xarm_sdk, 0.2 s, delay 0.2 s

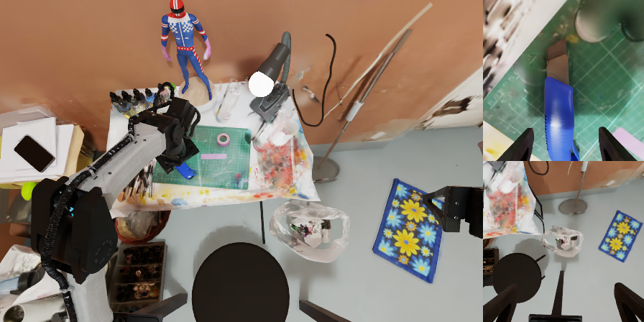R 277 -348 313, 47 3 -88, 3 -100 -1, 94. L 454 219 38, 16 13 -98, 67 -74 1, 63. Camera 156 14 712, 41 2 -91, 5 -100 0
right.set_servo_cartesian([276.7, -348.0, 312.5, -179.1, -27.9, 1.2])
right.set_gripper_position(850)
left.set_servo_cartesian([453.6, 218.6, 38.1, 179.6, -12.1, 42.1])
left.set_gripper_position(572)

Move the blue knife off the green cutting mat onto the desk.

left.set_servo_cartesian([447.6, 221.3, 16.0, 180.1, -11.5, 42.1])
left.set_gripper_position(568)
